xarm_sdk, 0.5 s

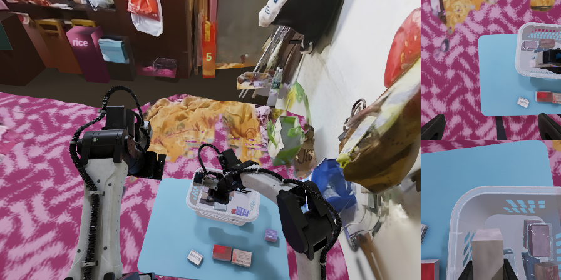R 346 82 147, 0 53 -85, 100 -7 -5, 27. L 277 269 403, 44 -2 -90, -3 -100 1, 94. Camera -81 64 934, 68 4 -73, 10 -99 3
right.set_servo_cartesian([346.2, 82.5, 147.1, -176.9, -31.7, 84.4])
right.set_gripper_position(242)
left.set_servo_cartesian([277.3, 269.1, 402.6, 179.5, -26.4, -1.4])
left.set_gripper_position(848)

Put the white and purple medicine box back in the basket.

right.set_servo_cartesian([375.7, 91.9, 57.1, -182.2, -36.8, 92.4])
right.set_gripper_position(213)
left.set_servo_cartesian([277.3, 269.0, 402.8, 179.5, -26.4, -1.4])
left.set_gripper_position(850)
